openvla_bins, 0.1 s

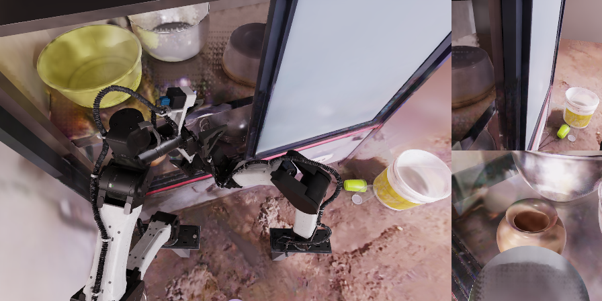R -175 19 878, -85 -19 49, 43 -78 45, 48. L -35 -79 557, 80 -48 34, 59 68 -43, 91. Camera 909, 2 -49 -87

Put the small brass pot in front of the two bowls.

110 136 131 126 131 128 101 129 127 124 130 129 130 251
